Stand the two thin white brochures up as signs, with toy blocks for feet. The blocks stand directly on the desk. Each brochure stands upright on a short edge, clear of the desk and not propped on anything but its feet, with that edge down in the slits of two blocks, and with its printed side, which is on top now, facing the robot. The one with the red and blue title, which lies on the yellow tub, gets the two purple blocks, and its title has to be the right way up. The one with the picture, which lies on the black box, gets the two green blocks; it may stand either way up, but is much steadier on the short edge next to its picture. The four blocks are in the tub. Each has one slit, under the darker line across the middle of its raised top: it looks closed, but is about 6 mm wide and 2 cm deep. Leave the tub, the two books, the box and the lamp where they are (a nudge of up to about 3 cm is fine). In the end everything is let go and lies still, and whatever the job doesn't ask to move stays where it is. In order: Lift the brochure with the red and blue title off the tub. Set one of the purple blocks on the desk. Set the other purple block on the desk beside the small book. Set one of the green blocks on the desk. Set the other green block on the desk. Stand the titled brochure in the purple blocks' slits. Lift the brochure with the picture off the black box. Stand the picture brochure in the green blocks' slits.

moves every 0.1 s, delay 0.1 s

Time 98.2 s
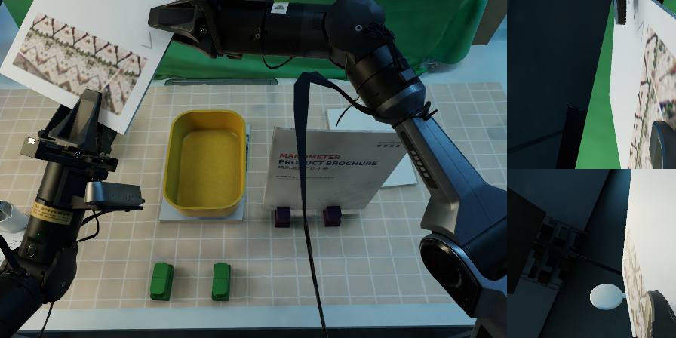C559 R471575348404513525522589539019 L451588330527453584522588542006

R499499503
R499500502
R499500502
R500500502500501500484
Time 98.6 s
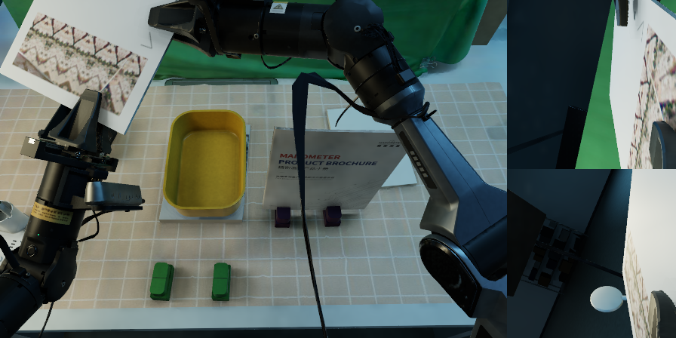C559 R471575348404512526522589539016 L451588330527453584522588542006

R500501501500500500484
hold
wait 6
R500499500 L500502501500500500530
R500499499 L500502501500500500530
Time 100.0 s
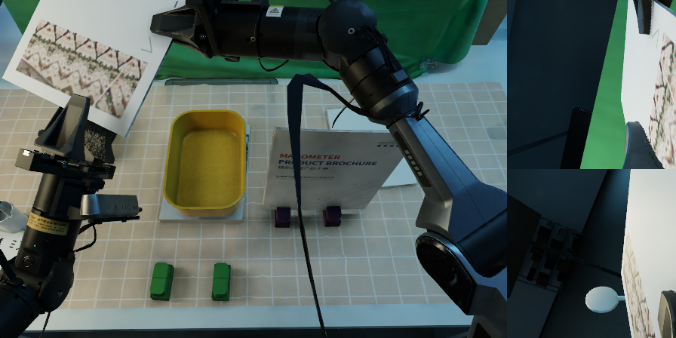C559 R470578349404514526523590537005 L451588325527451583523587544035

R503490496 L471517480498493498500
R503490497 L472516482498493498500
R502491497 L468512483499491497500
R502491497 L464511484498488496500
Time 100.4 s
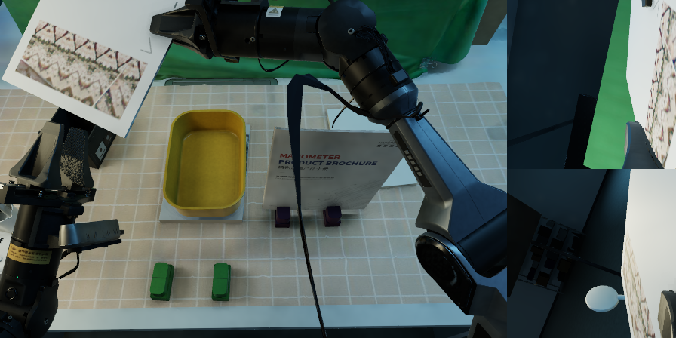C559 R470578349404514526523590537005 L443591318521449583521586547035

R502492498 L465511486498488496500
R496497486505504497496 L466506483499487494500
R489502475508508492496 L468501478501487492500
R486506475508509491496 L473501481501489492500
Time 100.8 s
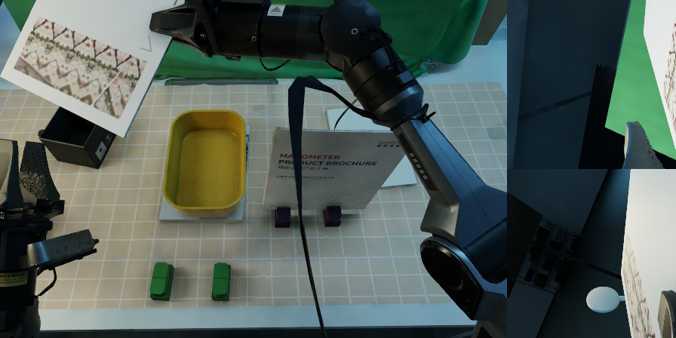C559 R470576348405514527524589539005 L433589313510445583518583553035

R487512473509509491496 L476492484503492491506
R491518475509510491496 L480483485505495490506
R493521477510511492496 L482477485506497490500
R493522474512509494496 L482470490508498490500
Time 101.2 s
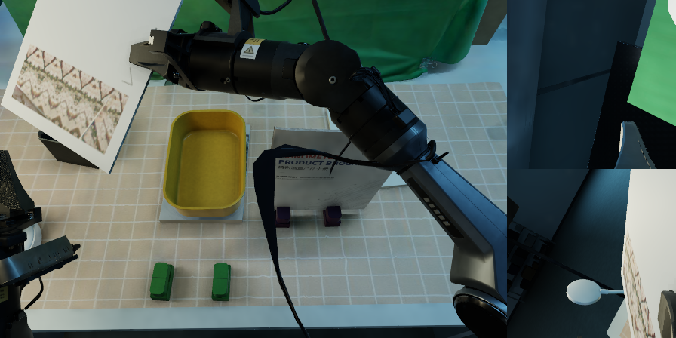C559 R466578335410521538538580547005 L426583305497438579520577561040

R493522472514507496496 L482467496509499490500
R493523470515506496496 L484465499510500491500
R495525471515505498496 L483466502511501492505
R496527472516503499496 L480468503511501493505
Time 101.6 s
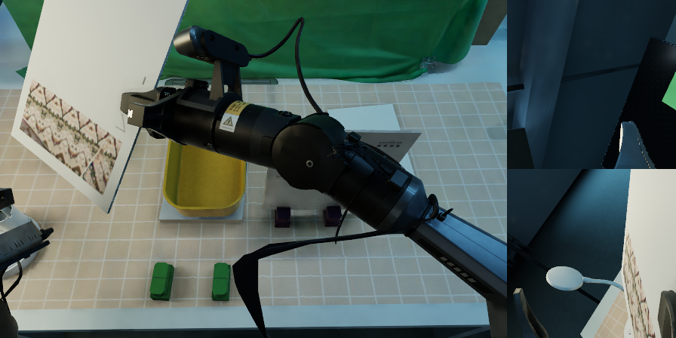C559 R464585325413521545545572553005 L422572302491430571525568569040

R497527474515503500496 L480470503511501493500
R502529477516502500496 L487482503506501496500
R507530478517502499496 L492494503502500497500
R509531479517502499496 L494503504
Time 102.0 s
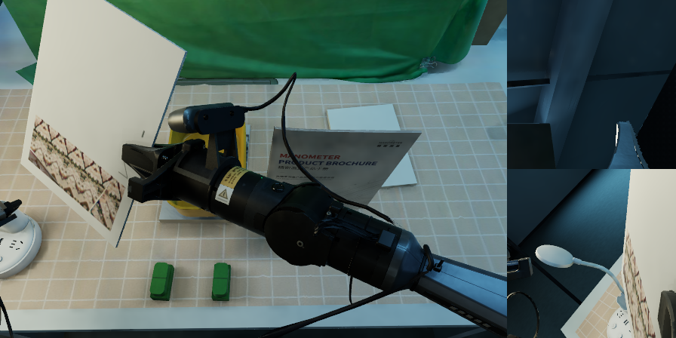C559 R463596314415516549548560564005 L417560302487421561529555578045

R506520486513501500496 L495505505
R508519485514498499496 L495505504498499498500
R512521483517495497496 L495505504
R511518484515494498496 L496505504
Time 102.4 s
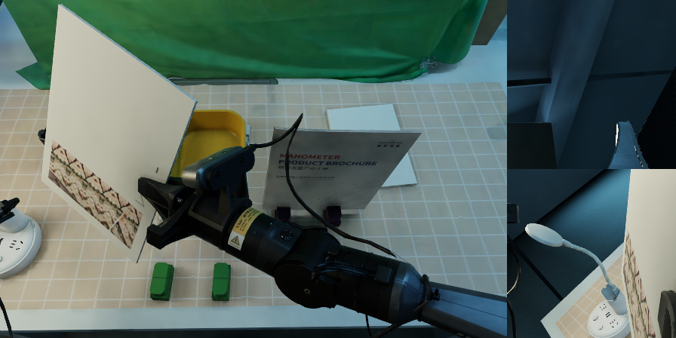C559 R467605308415512551549550571005 L416560302487421560529555578045

R509517483513491497496 L496504503
R509516484513489497496 L498504502
R511516485513488496496 L499503502
R512516487512487495496 L499503502
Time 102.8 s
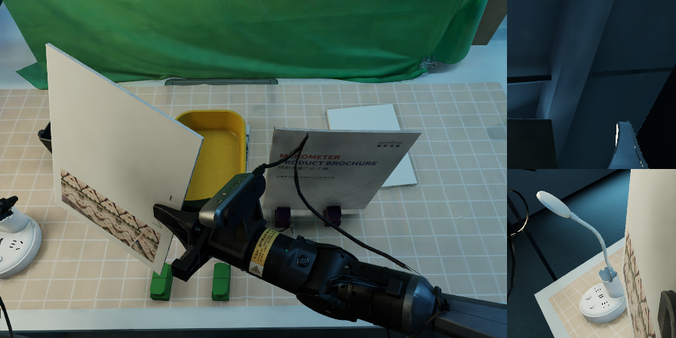C559 R470611303411510544544536582005 L416560303486422561530555578045

R513516489511487494496 L499503502
R514515490510486494496 L499503501
R516516490509485494496 L500502501
R517516489509484493496
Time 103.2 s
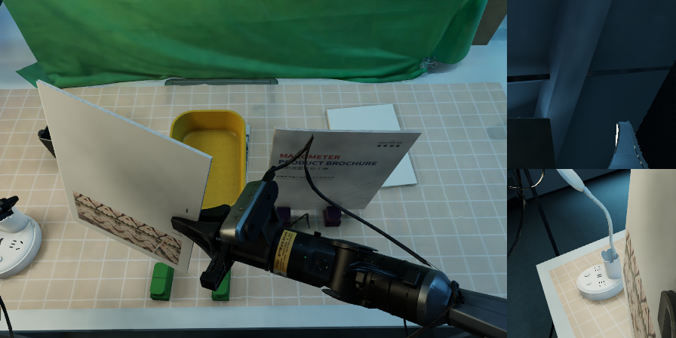C559 R475616301407512534536523591005 L415561303486422561530556578045

R518517488508483492496
R519519488508482491496
R522522489507481489496
R524525489507481488496
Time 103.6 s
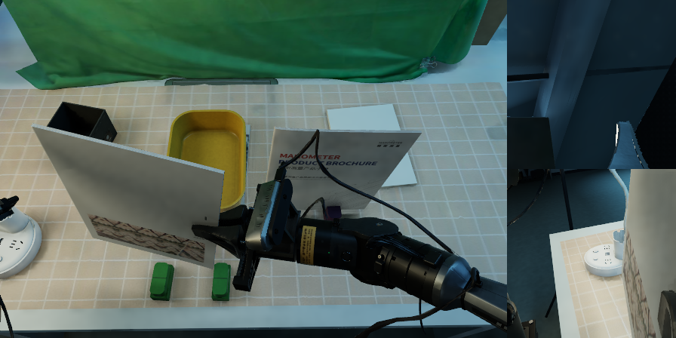C559 R482619300403517520521509597005 L415561303485422561530556577045

R518521490504486491496
R510521492501490495496
R505521495499494497496
R504523497498496498496
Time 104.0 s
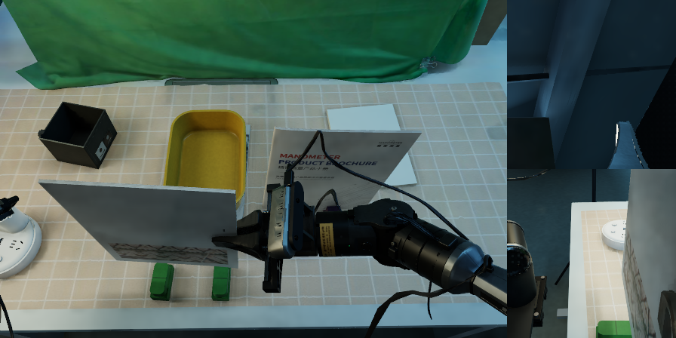C559 R487623298403524507507500600005 L415561303485422561530556578045

R503526498497498497496
R503524498496498498496
R502521498496499498496
R502519499496499499496
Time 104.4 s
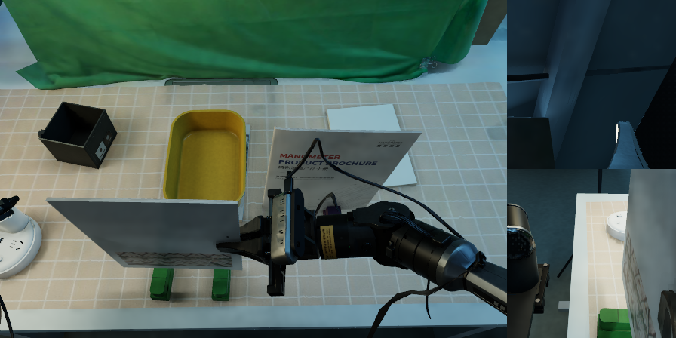C559 R488628297404526505505498600005 L415561303485422561530556577045

R502518499496499499496
R502518499496499499496
R502516498496499499496
R501513498495499500496
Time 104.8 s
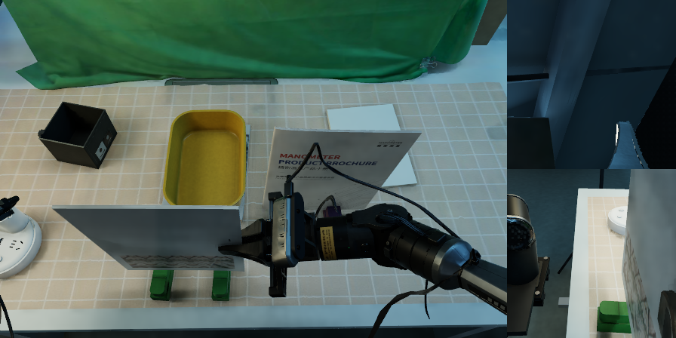C559 R488631298404527504504497600005 L415561303485422561530556577045

R501511498495500500496
R500510499495500500496
R500509499495500500496
R500509498495500499496
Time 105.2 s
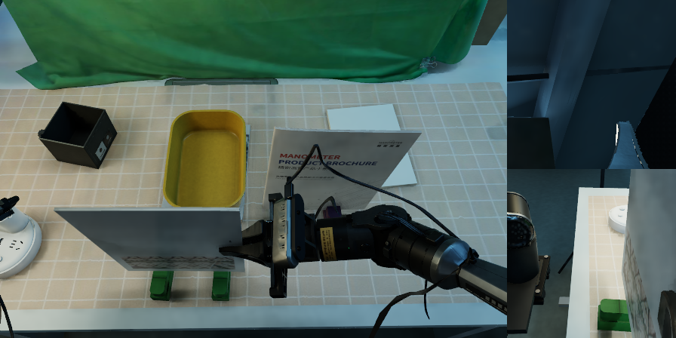C559 R488632297404527504503497600005 L415561303485422561530556577045

R501508499496500499496
R501505499
R500502499
hold
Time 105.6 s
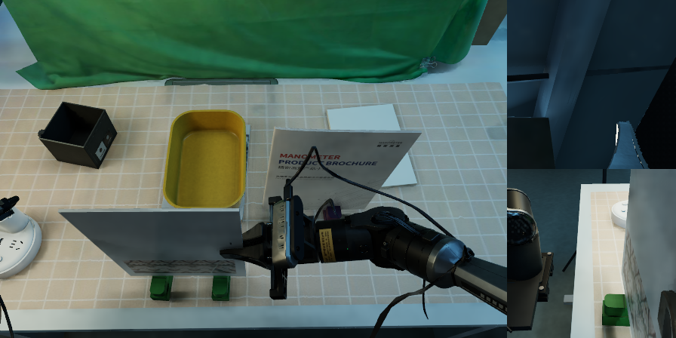C559 R488634297404528503503500600005 L415561303485422561530556577045

hold
hold
R500501499
R501502499
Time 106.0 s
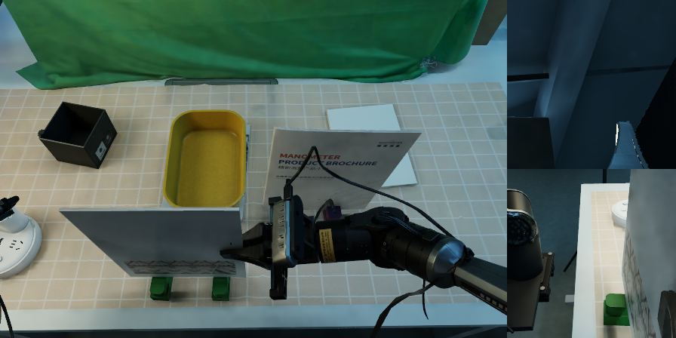C559 R489634297404528503503501600005 L415561303485422561530556577045

R501503498
R502503498
R501502499
R501501500
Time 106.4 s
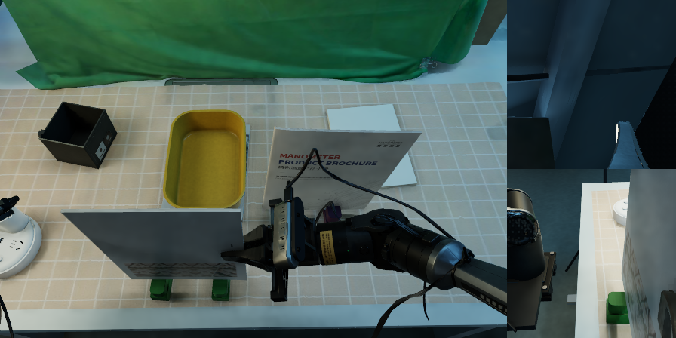C559 R489635297404528503503502600005 L415561303485422561530556577045

R501501500
hold
hold
hold
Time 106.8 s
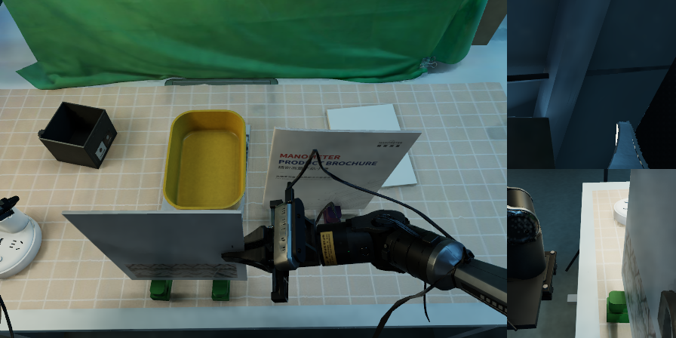C559 R489635296404528503503502600005 L415561303485422561530556577045

hold
R500501500
R500503500500501501496
R500504501
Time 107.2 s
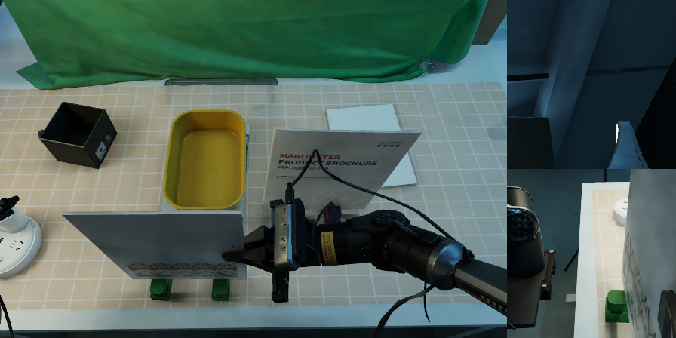C559 R489635296404528503503501600005 L415561303485422561530556577045

R500504500
R500503500
R500503499
R499504499
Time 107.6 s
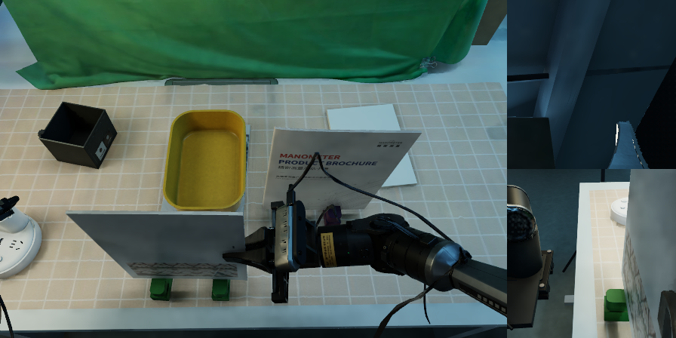C559 R489636297404527504504501600005 L415561303485422561530556577045

R499505500
R499506499
R500507499
R500508499
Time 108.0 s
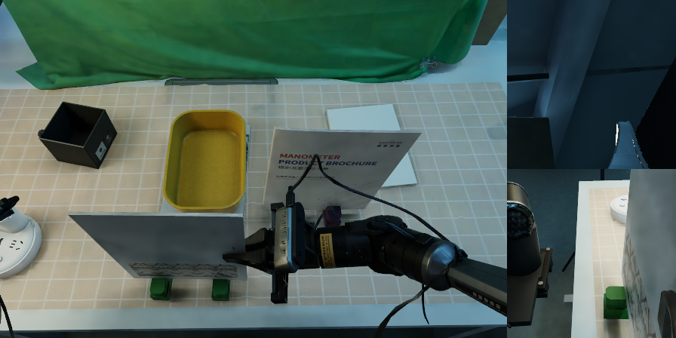C559 R489638297404527504505501600005 L415561303485422561530556577045

R499508499
R499507500
R500504500
hold
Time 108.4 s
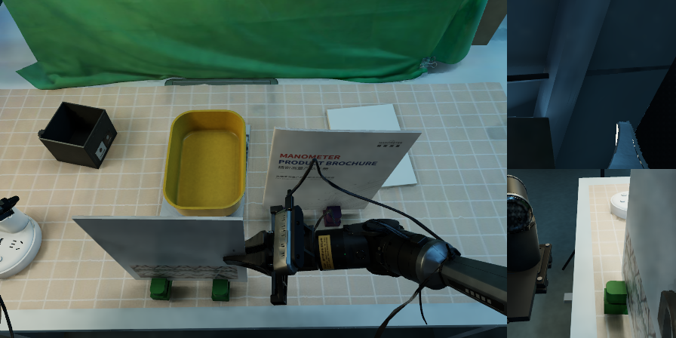C559 R489641297404527504505501600005 L415561303485422561530556577045

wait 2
R500499499
R500498499
R500498499500500500514
R500498499
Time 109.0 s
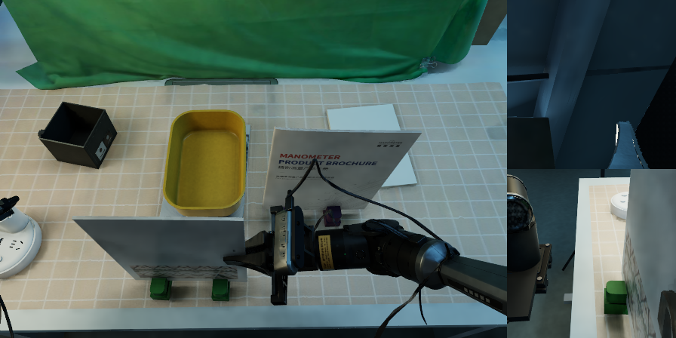C559 R489641297404527504504501600006 L415561303485422561530556577045

hold
R500500500500500499490
R501501500500500498489
hold
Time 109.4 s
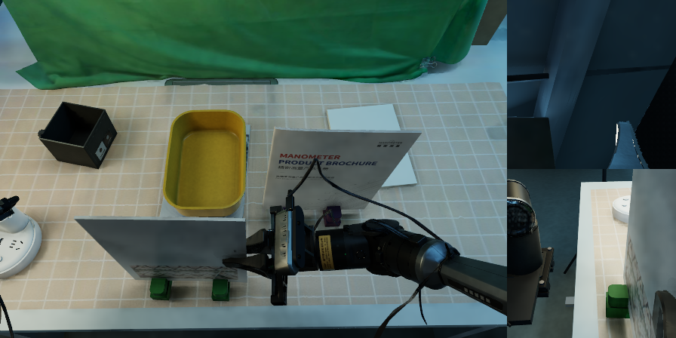C559 R489640297403525503504502600008 L415561303485422561530556577045

hold
hold
hold
R500501501501500499540
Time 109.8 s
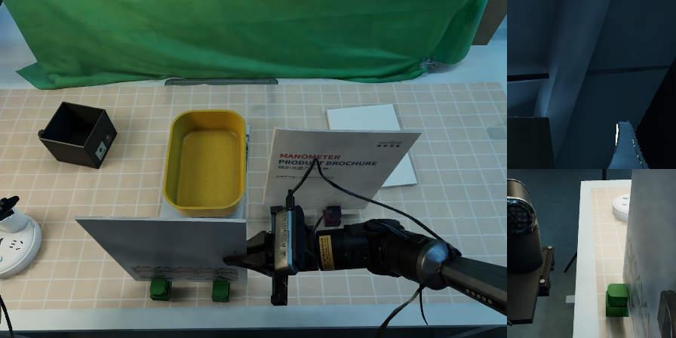C559 R489640297404526503504502600005 L415561303485422561530556577045

R500501501501500500540
R500501501501500500527
R500500501500500500508
hold
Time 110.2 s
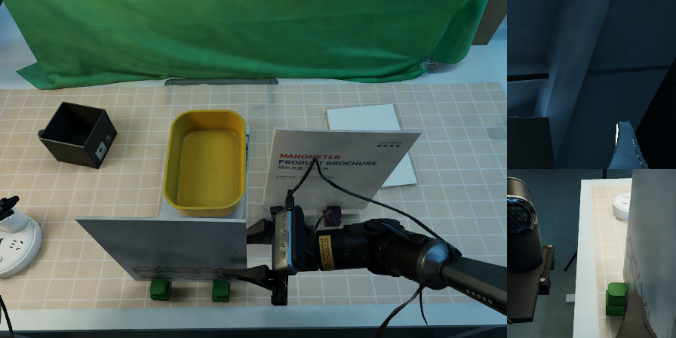C559 R489640297404527503504502600045 L415561303485422561530556577045

hold
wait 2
R513496502
R524492502500500501500
R529489501
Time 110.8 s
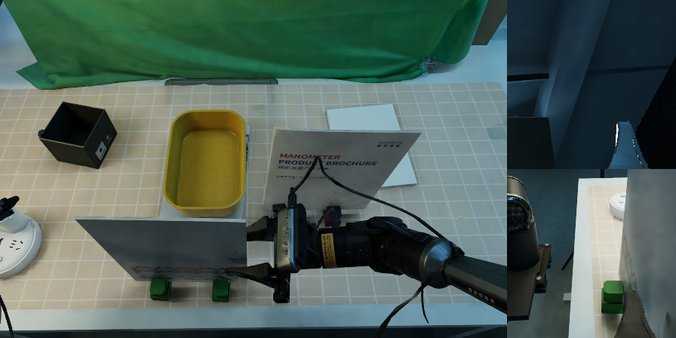C559 R491639298404527505505501600046 L415561303485422561530556577045

R520493495
R517496492
R517498491
R517499491
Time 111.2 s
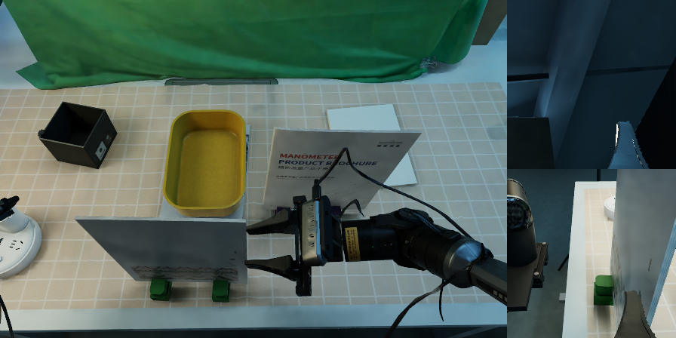C559 R498636299404526505505500600046 L415561303485422561530556577045

R515499491
R512500492
R510500492498499500500
R509500492
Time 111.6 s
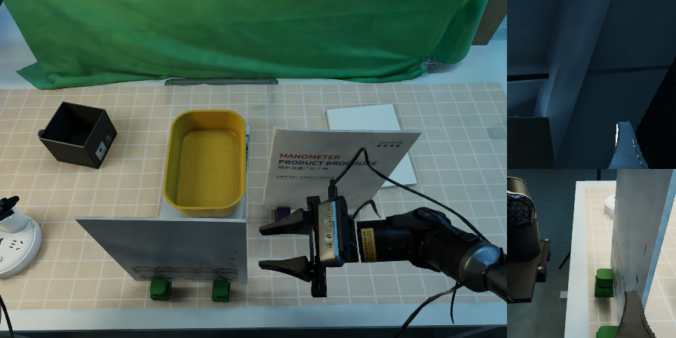C559 R503635299404526505505499600046 L415561303485422561530556577045

R509499492
R509500493
R506500493
R503501493
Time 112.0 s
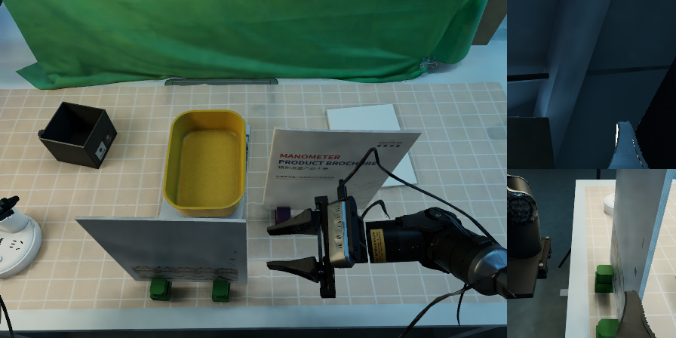C559 R506635298404526505505499600046 L415561303485422561530556577045

R501501493
R501501494
R501501494
R501501494
